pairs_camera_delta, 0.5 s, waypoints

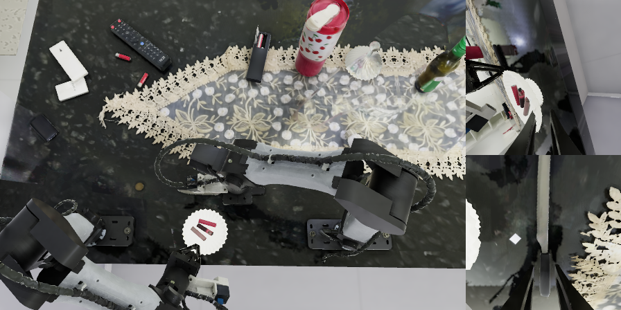R 5 86 880, -5 31 95, -3 -95 31, 31. L -90 225 830, 29 -38 88, -33 82 46, 21. Camera 886, 1 -29 -96

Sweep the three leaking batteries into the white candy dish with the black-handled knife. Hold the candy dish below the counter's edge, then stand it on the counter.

R: position x=-5 y=-19 z=-54 rotation rx=+1.2 ry=-2.2 rz=+0.7 grip=+1 | L: position x=-4 y=+2 z=-59 rotation rx=+0.3 ry=+2.0 rz=-0.2 grip=+1
